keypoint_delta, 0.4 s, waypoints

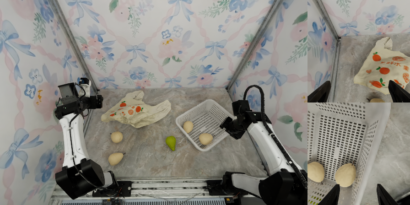R 406 699 370, 6 95 29, 73 16 -66, 56. L -333 556 489, 1 60 80, 100 2 -2, 91. Camera 865, -1 77 64, 100 1 0

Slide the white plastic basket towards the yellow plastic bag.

R535519510523503498489503480 L500500500500500500500500500
